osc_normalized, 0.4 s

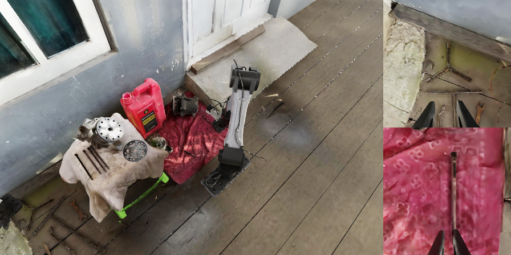R 252 -512 29, 44 4 -90, 1 -100 -3, 13. L 449 407 181, 45 17 -88, 34 -94 -1, 29. Camera -120 -17 1014, 39 -34 -85, -66 -75 -1

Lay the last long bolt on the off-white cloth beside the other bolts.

[-0.001, 0.001, -0.003, -0.003, -0.002, 0.009, 0.75, 0.000, 0.000, 0.000, 0.000, 0.000, 0.000, 0.35]
